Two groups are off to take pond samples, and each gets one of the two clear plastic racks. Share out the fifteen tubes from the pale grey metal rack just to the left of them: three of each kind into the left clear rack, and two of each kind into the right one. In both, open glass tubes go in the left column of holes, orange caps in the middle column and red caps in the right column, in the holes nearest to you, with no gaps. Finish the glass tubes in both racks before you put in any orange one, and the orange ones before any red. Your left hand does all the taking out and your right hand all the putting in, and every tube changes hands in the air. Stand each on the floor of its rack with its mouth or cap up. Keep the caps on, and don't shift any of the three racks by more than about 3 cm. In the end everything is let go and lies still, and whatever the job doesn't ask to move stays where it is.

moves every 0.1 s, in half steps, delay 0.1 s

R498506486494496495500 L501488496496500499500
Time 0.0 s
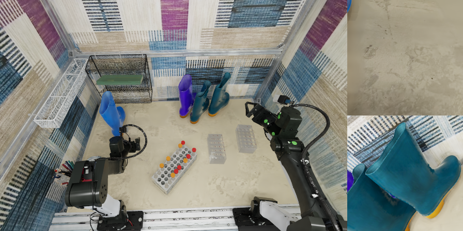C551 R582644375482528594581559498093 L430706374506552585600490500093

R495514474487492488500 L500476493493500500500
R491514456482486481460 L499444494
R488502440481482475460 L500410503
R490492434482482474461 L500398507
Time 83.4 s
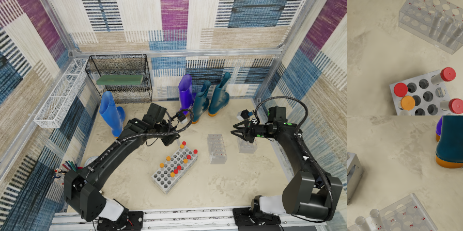C551 R560671361426555539548503588035 L499664349559575530551495414014

R415478486501460508500 L502476504516522479500
R420478487501462508500 L503476502516520479500
R417480487501460508500 L503476502516520479500
R414480485501460508500 L503478500517522478500
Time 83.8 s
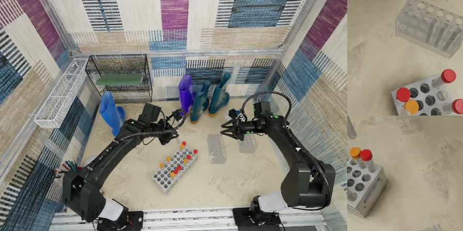C551 R546671361419554523530504595035 L498664350566570528544495410014

R421480485501464508500 L502476501516520479500
R420480482498462509500 L502476501517522478500
R420480482498460509500 L502474501517522478500
R428480486498464509500 L503478500516520479500
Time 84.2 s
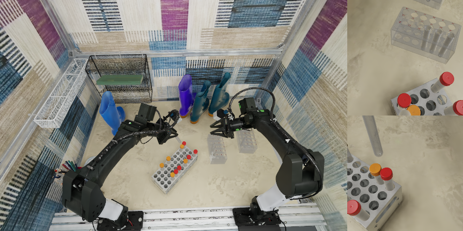C551 R533671360416553508511504599035 L497663351573563526537495407014

R433482482497466508500 L503482500513518482500
R445482480496470509500 L504484498512516484500
R450480483496474509500 L501488498510514487500
R459484481496476509500 L501492498508512489500
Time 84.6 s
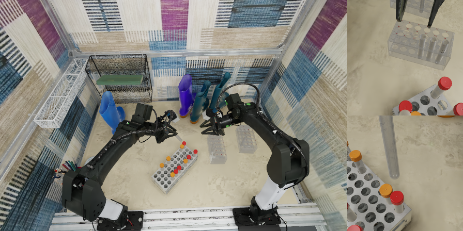C551 R522671359415553494495503600035 L497662351579557523531497405014

R466484482494480508500 L501494498507510490500
R476482485495486506500 L504498498504508491500
R481482485495488506500 L503498500503508492500
R482482487495490506500 L502498501502506494500
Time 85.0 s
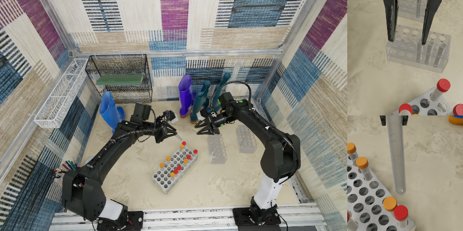C551 R516671359416552486486503599035 L497661351581554522528497404014

R480482490495490506500 L500500503504506495500
R480484490494490508500 L500502503502504497500
R480484490494490508500 L500504503
R484484491494490508500 L500504500
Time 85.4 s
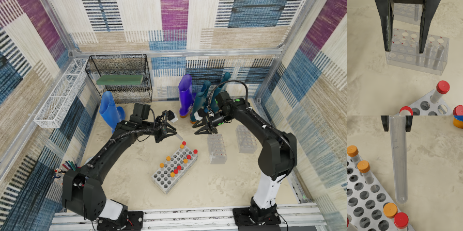C551 R514671359416552484483503598035 L497660351583552521526499403014

R490482490495492506500 L500506500
R494482488495494506500 L500506500
R497482488495496506500 L499504502
R497484488495496506500
